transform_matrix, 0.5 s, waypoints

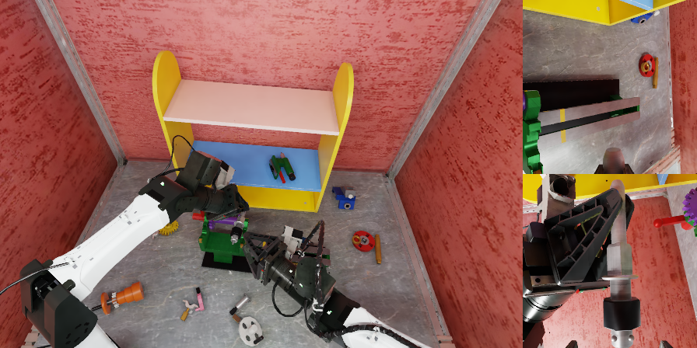R 246 -6 282, 64 77 -4, -11 4 -99, 50. L 354 12 271, 32 -65 -68, -6 -74 68, 12. Camera -60 -33 882, 66 0 -75, 4 -100 3
right matrix: 0.763 -0.114 0.637 0.246 -0.637 0.042 0.770 -0.006 -0.115 -0.993 -0.041 0.282; gripper: 0.050
left matrix: 0.945 -0.056 0.321 0.354 0.179 -0.735 -0.654 0.012 0.273 0.676 -0.685 0.271; gripper: 0.012

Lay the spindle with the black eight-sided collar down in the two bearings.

right matrix: 0.758 -0.102 0.644 0.245 -0.642 0.056 0.764 -0.008 -0.114 -0.993 -0.023 0.278
left gripper: 0.000
